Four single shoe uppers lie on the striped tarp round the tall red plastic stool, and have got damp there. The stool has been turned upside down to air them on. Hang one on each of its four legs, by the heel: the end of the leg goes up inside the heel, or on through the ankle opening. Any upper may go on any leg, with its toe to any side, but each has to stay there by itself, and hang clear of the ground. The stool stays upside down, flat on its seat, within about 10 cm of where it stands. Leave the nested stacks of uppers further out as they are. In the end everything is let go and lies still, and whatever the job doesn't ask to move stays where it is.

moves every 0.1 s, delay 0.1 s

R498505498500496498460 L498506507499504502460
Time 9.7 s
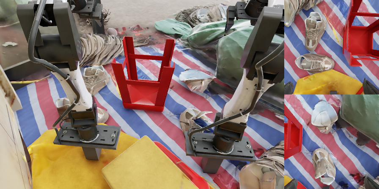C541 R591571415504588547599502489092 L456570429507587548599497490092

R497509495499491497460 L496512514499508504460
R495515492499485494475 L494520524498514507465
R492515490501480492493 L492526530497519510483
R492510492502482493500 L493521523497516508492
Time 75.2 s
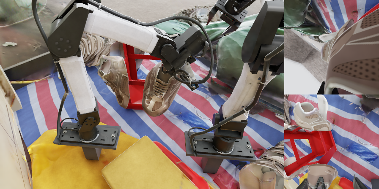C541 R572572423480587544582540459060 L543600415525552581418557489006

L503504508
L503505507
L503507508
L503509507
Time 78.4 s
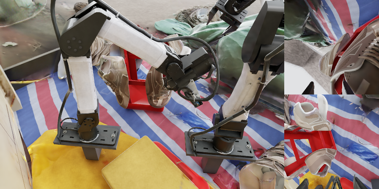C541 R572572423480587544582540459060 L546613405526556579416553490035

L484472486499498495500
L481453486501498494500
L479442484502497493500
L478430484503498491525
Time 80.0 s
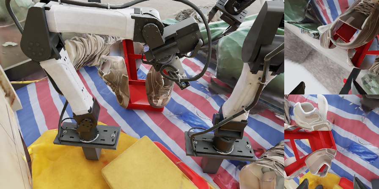C541 R572572423480587544582540459060 L528582396525553581418556488060

hold
L502501499
L502501499
L501501500
hold
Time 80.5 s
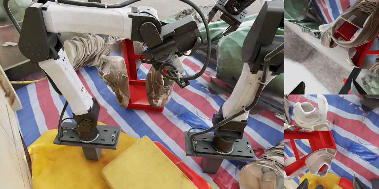C541 R572572423480587544582540459060 L528582396526553581419557489060

hold
hold
hold
hold
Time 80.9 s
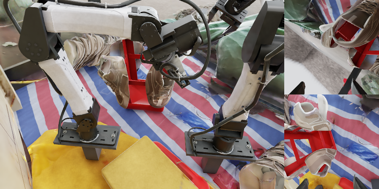C541 R572572423480587544582540459060 L528582396526552581419557489060

hold
hold
hold
hold
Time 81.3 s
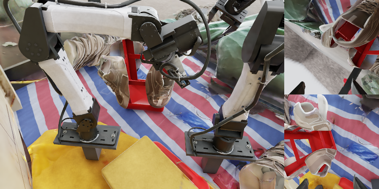C541 R572572423480587544582540459060 L528582396526552581419557489060

hold
hold
hold
hold
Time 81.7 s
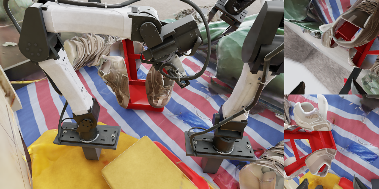C541 R572572423480587544582540459060 L528582396526552581419557489060

done
